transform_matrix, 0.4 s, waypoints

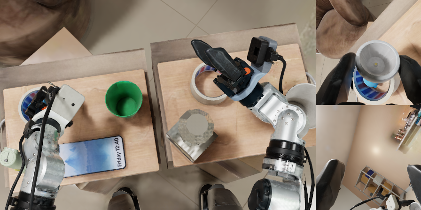R 393 -84 279, 63 62 46, 54 8 -84, 75. L 398 207 99, 76 -5 -65, -52 -65 -56, 47. Camera 150 31 920, 24 -4 -97, -15 -99 0
right matrix: 0.556 0.541 0.631 0.393 -0.780 0.077 0.621 -0.084 0.288 -0.837 0.465 0.279; gripper: 0.075
left matrix: 0.396 -0.519 0.758 0.398 -0.760 -0.649 -0.047 0.207 0.516 -0.557 -0.651 0.099; gripper: 0.047

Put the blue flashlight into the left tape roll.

right matrix: 0.555 0.543 0.630 0.393 -0.780 0.076 0.621 -0.084 0.290 -0.836 0.466 0.279; gripper: 0.076
left matrix: 0.419 -0.498 0.759 0.396 -0.751 -0.660 -0.018 0.219 0.510 -0.563 -0.651 0.098; gripper: 0.003
